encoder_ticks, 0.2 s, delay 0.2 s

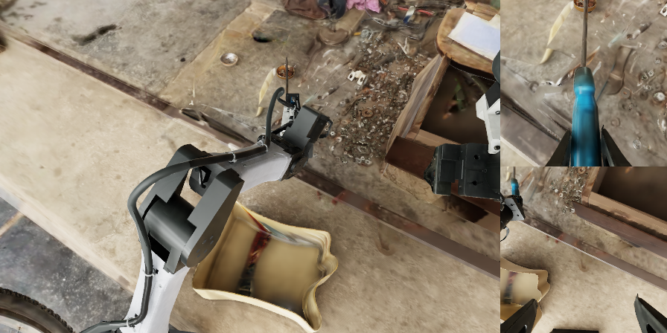R joints -13 78 100 -85 -7 -11, 278 -262 318, 47 2 -88, 0 -100 -2, 92. L joints -32 127 88 -8 -26 -26, 516 -13 72, 76 5 -65, 8 -100 2, 27. Camera 9 2 729, 53 9 -85, 12 -99 -3
1900,2940,3181,1084,1972,1925,92,1684,3495,3049,1958,1752,1747,27

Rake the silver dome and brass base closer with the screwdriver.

1900,2940,3181,1084,1972,1925,92,1648,3629,3309,1808,1720,1676,0
